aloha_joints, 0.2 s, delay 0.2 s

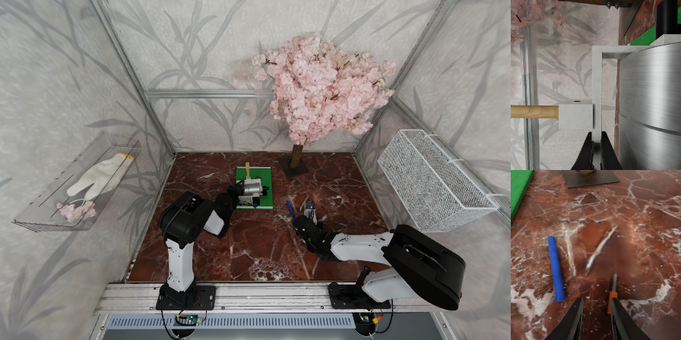R joints 46 88 24 14 41 32, 287 -166 48, 80 -11 -58, -7 -99 8, 25. L joints -23 118 34 79 -3 87, 435 120 114, 93 -36 -8, -9 -1 -100, 8. Camera -54 58 797, 64 0 -77, -1 -100 0
[-0.402, 2.060, 0.602, 1.371, -0.047, 1.520, 0.08, 0.798, 1.531, 0.413, 0.240, 0.712, 0.563, 0.27]

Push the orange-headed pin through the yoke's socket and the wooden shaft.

[-0.402, 2.060, 0.602, 1.371, -0.047, 1.520, 0.00, 0.813, 1.624, 0.343, 0.469, 0.936, 0.701, 0.27]
